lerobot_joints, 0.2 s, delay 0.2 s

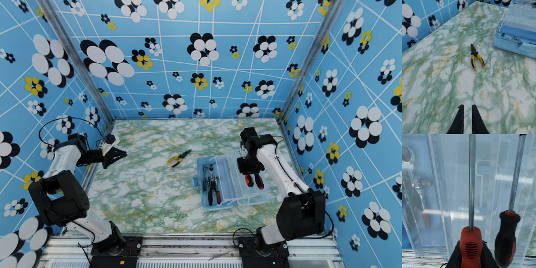R joints 12 86 75 -75 1 5, 267 -251 162, 7 -1 -100, 11 -99 1, 21. L joints 28 95 74 -63 60 84, 342 314 195, 42 -75 -51, -86 -50 2, 11. Camera -114 -53 901, 63 1 -77, 1 -100 -1
{"right_j1.pos": 12.1, "right_j2.pos": 86.0, "right_j3.pos": 75.5, "right_j4.pos": -75.5, "right_j5.pos": 0.9, "right_j6.pos": 4.7, "right_grip.pos": 23, "left_j1.pos": 27.6, "left_j2.pos": 95.3, "left_j3.pos": 73.7, "left_j4.pos": -63.3, "left_j5.pos": 59.7, "left_j6.pos": 83.7, "left_grip.pos": 12}

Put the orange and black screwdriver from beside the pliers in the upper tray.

{"right_j1.pos": 11.3, "right_j2.pos": 84.0, "right_j3.pos": 66.4, "right_j4.pos": -65.7, "right_j5.pos": 0.3, "right_j6.pos": 3.6, "right_grip.pos": 0, "left_j1.pos": 27.6, "left_j2.pos": 95.3, "left_j3.pos": 73.7, "left_j4.pos": -63.3, "left_j5.pos": 59.7, "left_j6.pos": 83.7, "left_grip.pos": 11}
